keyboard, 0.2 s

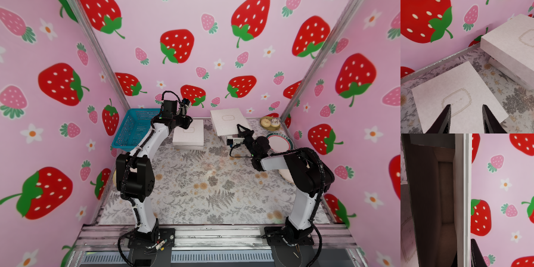R 220 612 556, -37 -10 92, -1 -99 -11, 8. L -71 577 582, 43 59 68, 85 -2 -52, 39. Camera 798, 0 77 64, 100 0 0

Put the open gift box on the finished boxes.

R> a19 r1 s2 i1 x7 L> a5 r2 x1
